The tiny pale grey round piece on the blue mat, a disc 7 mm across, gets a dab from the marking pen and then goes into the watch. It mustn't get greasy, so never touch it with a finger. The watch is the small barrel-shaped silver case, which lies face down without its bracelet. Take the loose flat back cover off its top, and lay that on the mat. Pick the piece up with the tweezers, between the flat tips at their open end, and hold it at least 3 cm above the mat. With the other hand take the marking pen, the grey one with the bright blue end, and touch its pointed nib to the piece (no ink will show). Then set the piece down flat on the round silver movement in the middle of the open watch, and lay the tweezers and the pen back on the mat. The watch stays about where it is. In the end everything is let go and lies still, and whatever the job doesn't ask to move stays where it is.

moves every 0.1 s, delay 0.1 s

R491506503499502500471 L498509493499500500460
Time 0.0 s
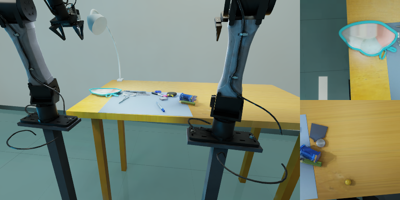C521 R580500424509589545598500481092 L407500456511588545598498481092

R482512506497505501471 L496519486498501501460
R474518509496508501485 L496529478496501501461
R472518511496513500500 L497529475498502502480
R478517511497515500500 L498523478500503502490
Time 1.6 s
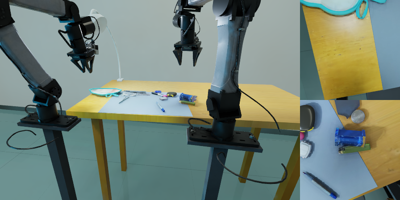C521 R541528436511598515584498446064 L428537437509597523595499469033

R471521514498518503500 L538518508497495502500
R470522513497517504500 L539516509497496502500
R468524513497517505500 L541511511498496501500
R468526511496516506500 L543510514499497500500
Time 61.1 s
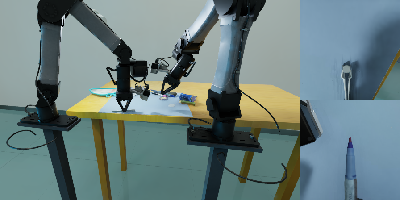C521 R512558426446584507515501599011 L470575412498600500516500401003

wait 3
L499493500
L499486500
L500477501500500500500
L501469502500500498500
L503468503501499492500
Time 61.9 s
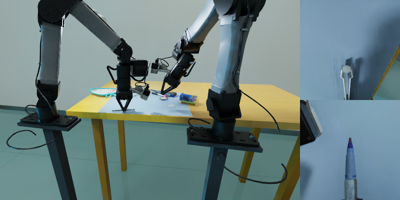C521 R512558426446584507515501599011 L470574412496600500516500401004

L504467503502498486500
L506468505504498481500
L505474505504497480500
R497502500500500502500 L510479505503497477500
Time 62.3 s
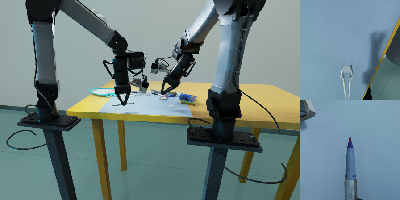C521 R512558426446584507515501599011 L469567413505600503518502402004

R495503499501500504500 L515479507503497474500
R491505498501500507500 L520477509504497471500
R488506498501500509500 L523475511505497469500
R483504498502500512500 L526474512506498468500
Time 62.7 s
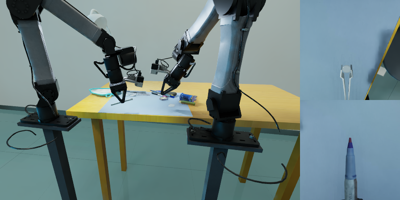C521 R512559425445583507515501599011 L469565414521597507522502402004

R480501499502500514500 L528474513507498467500
R479498499502500515500 L530473514508498466500
R478495499502500514500 L530471514508498466500
R482494499502500512500 L528471513506498471500
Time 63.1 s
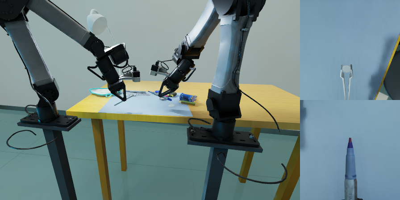C521 R509561425438578509516501599011 L471564417542590513525502403004

R484493498502499510500 L528469512506498472500
R487492499502499510500 L527470512506499474500
R487492498502499509500 L524471511506499474500
R489493497502499508500 L522471510505499478500
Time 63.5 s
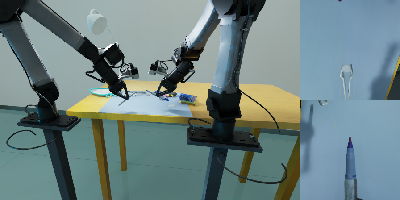C521 R506560425433574509516502599011 L474563419555582518528502404004

R489492497502499508500 L522470510506499478500
R489491497502499508500 L522468510506499478500
R490490498503499507500 L519471509505500480500
R491491498503499506500 L517471507504500483500
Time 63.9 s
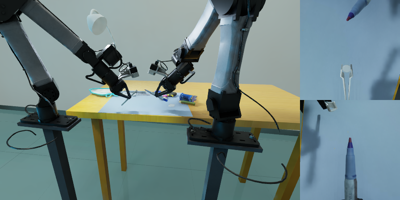C521 R505560424431572509516502599011 L476562421562576521530502405004

R492491498503499505500 L516471506504501485500
R493491498503499505500 L514473504503501486500
R493491498503499505500 L513475503503501487500
R494491498503499505500 L512476503503501488500
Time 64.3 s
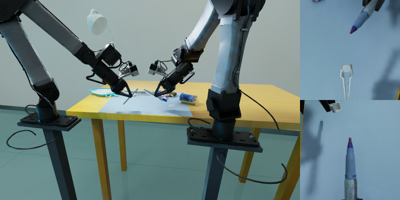C521 R504560424431571510516502599011 L478561422565572522530502405004

R494492499502499504500 L510479503503501490500
R496494500502499503500 L507485502502501493500
R498497500 L504493501501500497500
L502498500
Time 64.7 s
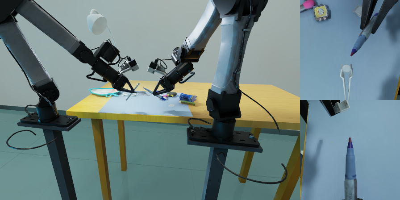C521 R503558424428568511515501599011 L480556423572565523530501405004

hold
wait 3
R497497500
R494494500
R492492500
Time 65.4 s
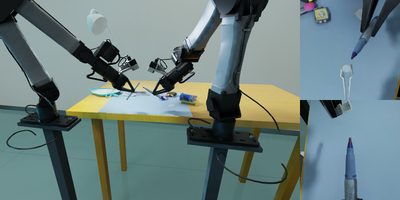C521 R502558424427568510515501599011 L481555423572565523530501405004

R493490501
R496492504
R498493505
R500495506
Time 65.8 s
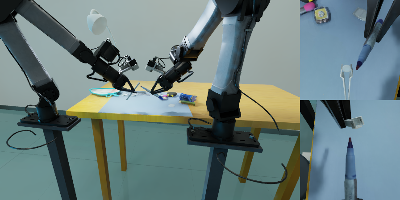C521 R500556422427567509514501599011 L481555423572565523530501405004

R500495506
R500495507
R500495507
R500496506
